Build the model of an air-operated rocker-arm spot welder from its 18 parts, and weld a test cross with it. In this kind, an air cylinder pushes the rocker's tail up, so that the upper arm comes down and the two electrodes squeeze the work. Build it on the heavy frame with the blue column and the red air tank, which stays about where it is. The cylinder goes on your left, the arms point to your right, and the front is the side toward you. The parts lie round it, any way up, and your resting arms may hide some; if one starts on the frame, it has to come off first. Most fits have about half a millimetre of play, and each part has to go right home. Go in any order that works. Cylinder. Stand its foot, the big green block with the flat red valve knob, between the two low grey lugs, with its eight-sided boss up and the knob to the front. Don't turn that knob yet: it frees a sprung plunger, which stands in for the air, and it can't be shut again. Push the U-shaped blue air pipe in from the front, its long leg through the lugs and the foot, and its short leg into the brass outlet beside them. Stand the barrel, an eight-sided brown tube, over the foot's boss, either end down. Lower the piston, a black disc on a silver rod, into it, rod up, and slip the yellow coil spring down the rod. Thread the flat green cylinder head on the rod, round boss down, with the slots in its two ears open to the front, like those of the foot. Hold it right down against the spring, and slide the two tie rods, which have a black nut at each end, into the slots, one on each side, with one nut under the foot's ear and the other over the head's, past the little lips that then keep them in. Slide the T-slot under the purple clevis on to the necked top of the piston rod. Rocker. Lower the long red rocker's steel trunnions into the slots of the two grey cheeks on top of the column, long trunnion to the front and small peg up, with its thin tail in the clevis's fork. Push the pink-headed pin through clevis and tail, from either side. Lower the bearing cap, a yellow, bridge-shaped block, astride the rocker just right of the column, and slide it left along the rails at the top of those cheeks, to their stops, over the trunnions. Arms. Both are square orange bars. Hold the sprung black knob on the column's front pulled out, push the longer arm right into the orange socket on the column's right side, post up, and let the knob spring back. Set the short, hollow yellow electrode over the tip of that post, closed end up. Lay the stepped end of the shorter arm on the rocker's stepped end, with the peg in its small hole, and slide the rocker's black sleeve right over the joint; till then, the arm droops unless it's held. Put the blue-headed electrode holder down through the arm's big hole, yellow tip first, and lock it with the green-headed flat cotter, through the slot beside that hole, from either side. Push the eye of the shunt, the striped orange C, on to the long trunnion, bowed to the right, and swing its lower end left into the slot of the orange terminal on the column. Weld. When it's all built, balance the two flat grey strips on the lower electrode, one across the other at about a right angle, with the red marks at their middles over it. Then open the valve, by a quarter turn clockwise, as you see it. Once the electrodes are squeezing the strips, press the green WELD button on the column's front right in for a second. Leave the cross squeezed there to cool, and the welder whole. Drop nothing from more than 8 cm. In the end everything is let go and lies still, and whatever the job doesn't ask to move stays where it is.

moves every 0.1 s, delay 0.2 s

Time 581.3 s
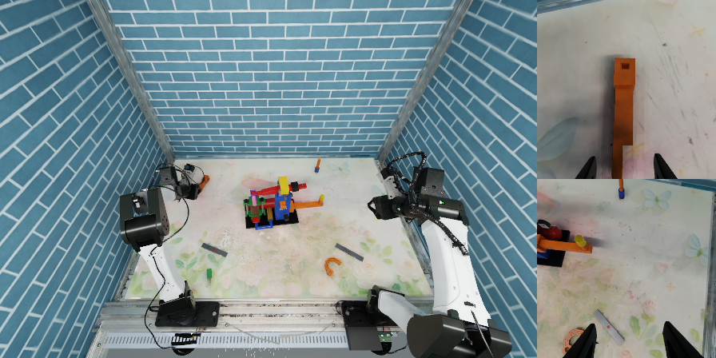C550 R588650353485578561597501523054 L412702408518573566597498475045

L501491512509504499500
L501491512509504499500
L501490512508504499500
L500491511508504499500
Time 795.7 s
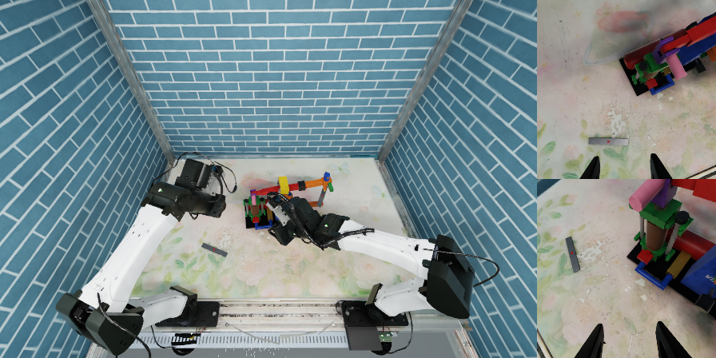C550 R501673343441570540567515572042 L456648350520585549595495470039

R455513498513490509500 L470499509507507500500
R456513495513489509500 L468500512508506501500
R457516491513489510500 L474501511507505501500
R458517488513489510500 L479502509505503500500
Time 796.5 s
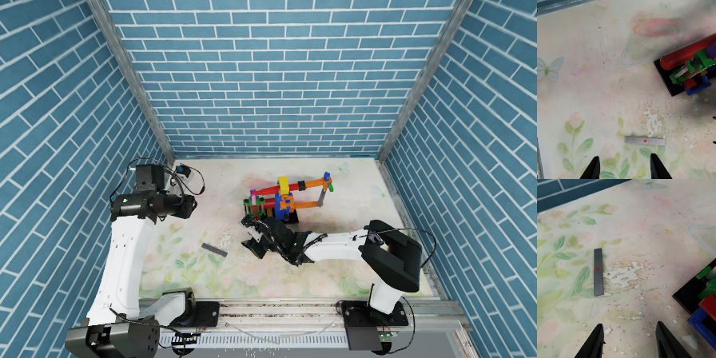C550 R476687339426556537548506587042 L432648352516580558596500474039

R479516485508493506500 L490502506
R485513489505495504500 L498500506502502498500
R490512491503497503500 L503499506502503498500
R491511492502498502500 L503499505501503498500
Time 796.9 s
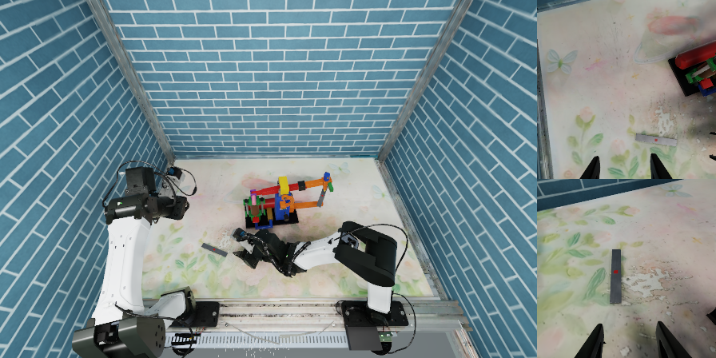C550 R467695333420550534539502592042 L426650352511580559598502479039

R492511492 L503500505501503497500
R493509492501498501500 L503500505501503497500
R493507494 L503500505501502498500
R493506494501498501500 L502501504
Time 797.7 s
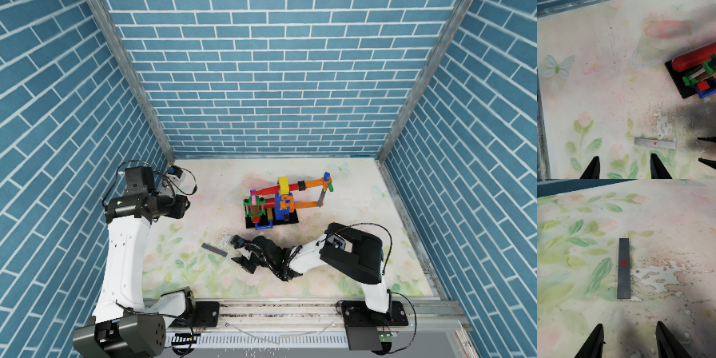C550 R466702331420551532537501593042 L427650353514579560597500476039

R494497497
R494497497
R494498497
R495498497
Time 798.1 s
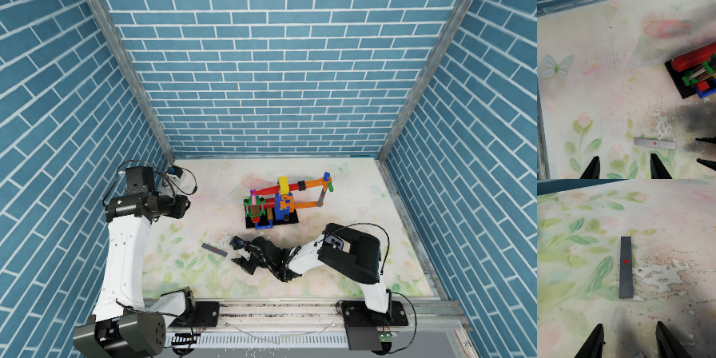C550 R465703330420551531537501593042 L427650353515579559597500476039

R497499498
hold
hold
hold
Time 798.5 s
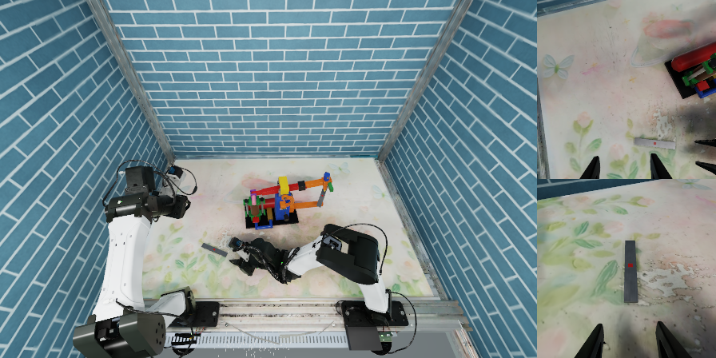C550 R464702330419549531536501593042 L427650353515579559597500476039

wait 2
R498502501
R496503502
R494504504
R494505504
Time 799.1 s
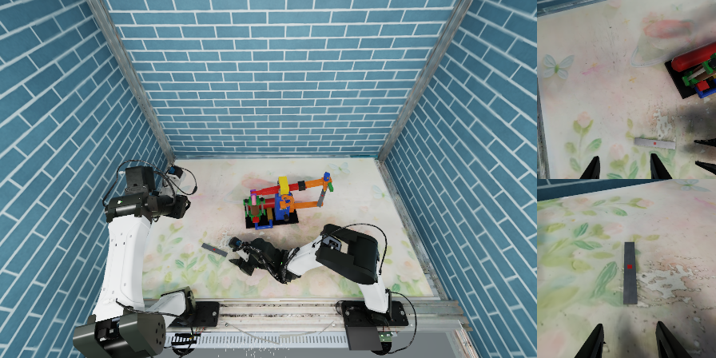C550 R463702330419549531536501593042 L427650353515579559597500476039

R494505504
R494505504500501499500
R494504505
R494503505
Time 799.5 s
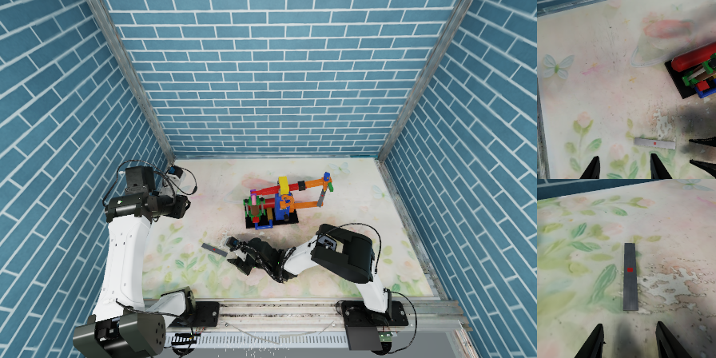C550 R461704331419549531536501593042 L427650353515579559597500476039

R494505505
R495507504
R495508505
R496508505
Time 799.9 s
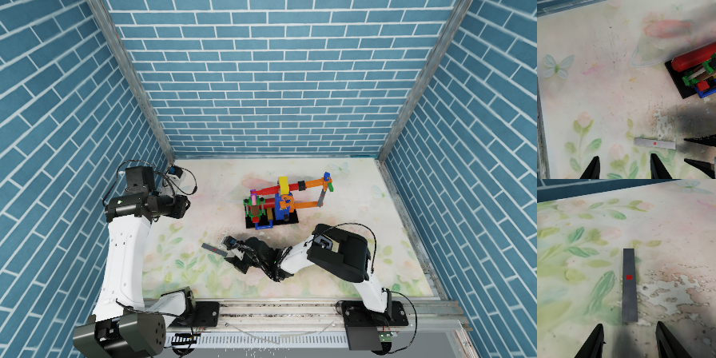C550 R458704332418548532537500593042 L427650353514579559597500476039

R496507505
R496507504
R497509505499501497500
R497510505498501497500
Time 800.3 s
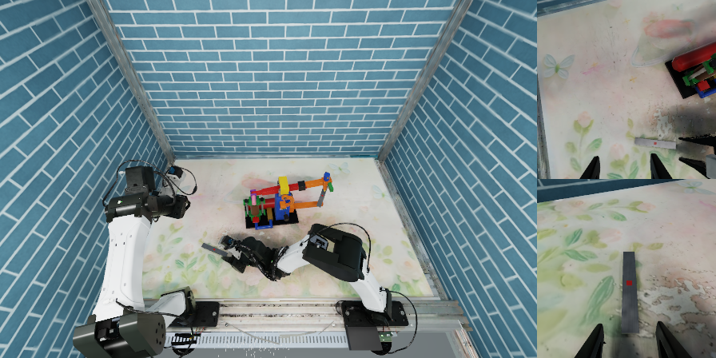C550 R456705333418547532537500593042 L427650353514579559597500477039

R498510504498501497500
R498511504498501497500
R498511504498501496500
R497512505498501496500
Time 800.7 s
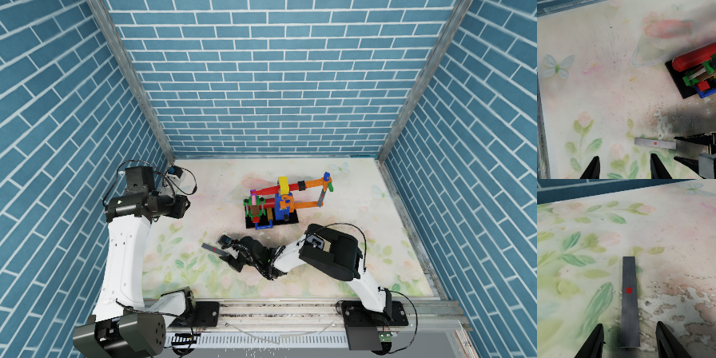C550 R453706334418547533537500593042 L427650353514579560597500477039

R500510504498501496500
R502511502498501497500
R504512502498501497500
R504513502498500497500
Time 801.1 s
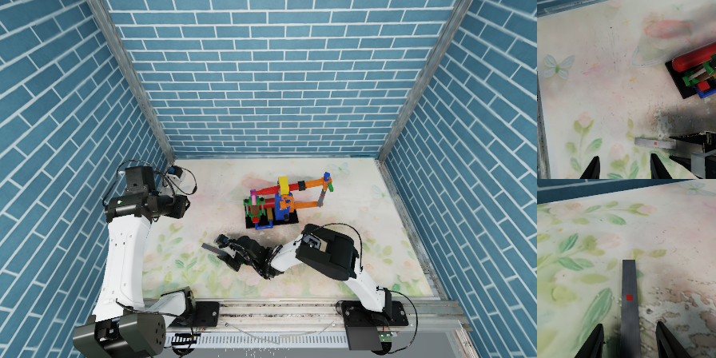C550 R451707335418547533537500593042 L427650353514579560597500477039

R503511502499500497500
R502508503
R501507503
R501507503
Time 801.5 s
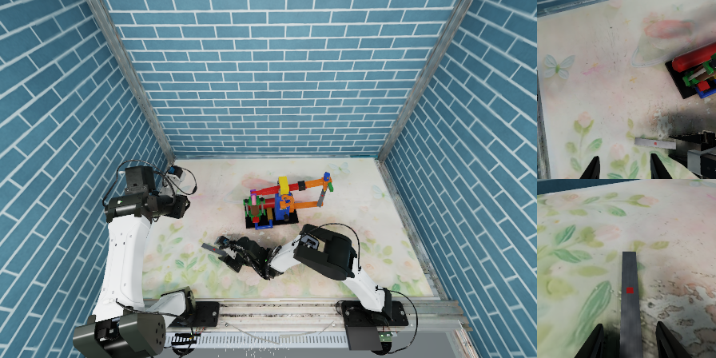C550 R451710335419549532537500593042 L427650353514579560597500477039

R501508503
R502509503
R502511503
R503511502
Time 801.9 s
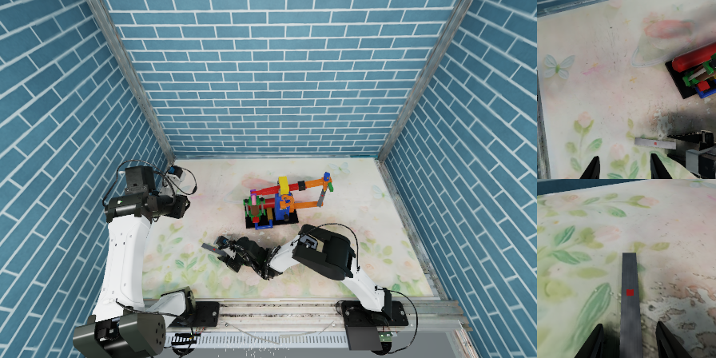C550 R451710335418548532537500593042 L427650353514579560597500477039

R504511502498501497500
R505511502498501497500
R506511501498501497500
R506511502498501497500
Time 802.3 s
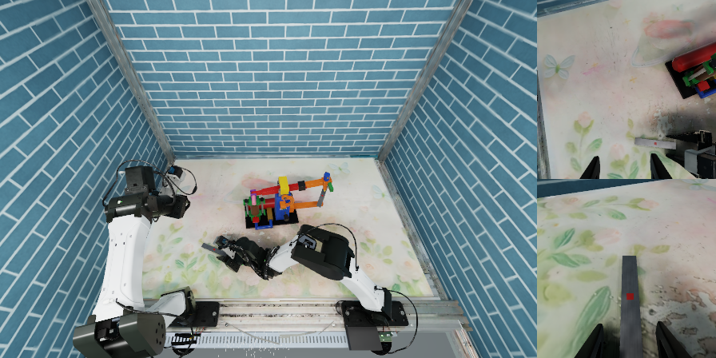C550 R450710336418547533537500593042 L427650353514579560597500477039

R506511501498501496500
R506511501498500496500
R505511500498500496500
R500500500500500500500
R500500500
hold
hold
R500500499
R500499499
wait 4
R500499500500500500460
R500499500500500500460
R500499500500500500481
R500499500500500500484
R500500500500500500484
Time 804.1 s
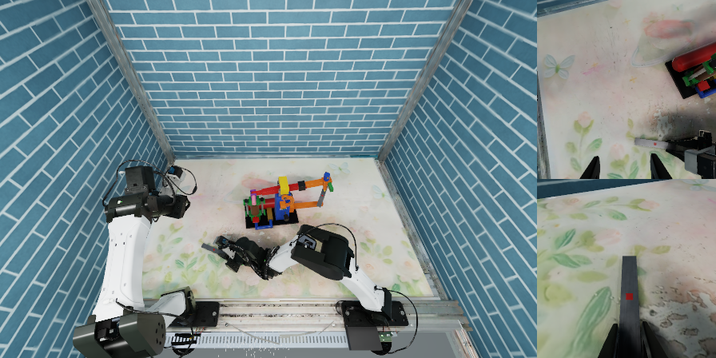C550 R450710335418547532537500593017 L427650353514579560597500477039

R500500500500500500484
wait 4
R502500499499500498490
R503499499499500497490
R504495498499500497490
R504491498498500496490
R508484499498501495490
R511478501497502495490
R522465507496504495490
R532453513496507497490
